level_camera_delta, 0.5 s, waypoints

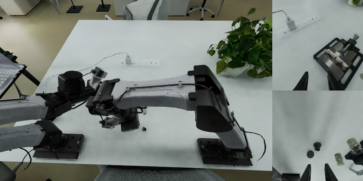R -11 503 168, 30 95 4, -14 0 99, 25. L -140 466 334, 63 48 61, 70 -1 -72, 36. Camera 563, -1 83 56, 100 1 0

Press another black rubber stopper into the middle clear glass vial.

R503502499500500500501 L500502500500500500501
